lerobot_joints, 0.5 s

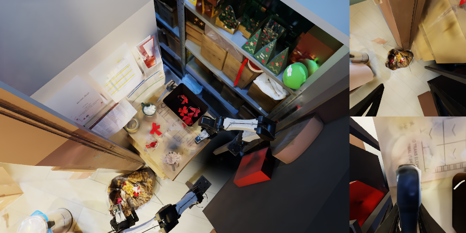R joints 28 81 44 -42 -14 -49, 206 -73 44, 5 29 -95, 98 -20 -2, 33. L joints 68 129 119 -81 30 91, 238 600 120, 46 -20 -87, -39 -92 1, 95. Camera 189 235 1351, 19 -20 -96, -72 -69 0
{"right_j1.pos": 28.3, "right_j2.pos": 81.4, "right_j3.pos": 43.8, "right_j4.pos": -41.9, "right_j5.pos": -13.6, "right_j6.pos": -48.8, "right_grip.pos": 34, "left_j1.pos": 68.3, "left_j2.pos": 128.7, "left_j3.pos": 118.6, "left_j4.pos": -81.1, "left_j5.pos": 29.9, "left_j6.pos": 91.1, "left_grip.pos": 100}

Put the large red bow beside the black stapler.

{"right_j1.pos": 27.9, "right_j2.pos": 83.9, "right_j3.pos": 40.8, "right_j4.pos": -35.6, "right_j5.pos": -15.4, "right_j6.pos": -51.3, "right_grip.pos": 70, "left_j1.pos": 68.3, "left_j2.pos": 128.7, "left_j3.pos": 118.6, "left_j4.pos": -81.1, "left_j5.pos": 29.9, "left_j6.pos": 91.1, "left_grip.pos": 100}
